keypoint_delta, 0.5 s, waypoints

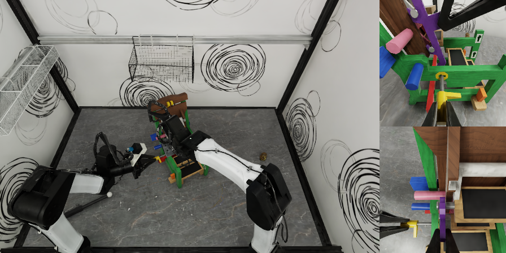R -68 702 502, -31 74 60, 89 0 46, 5. L -147 779 470, 86 25 45, 46 1 -89, 13. Camera 897, 1 77 64, 100 -1 0

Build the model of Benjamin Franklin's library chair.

R500503499503500502493500498 L503499503493502515504502492
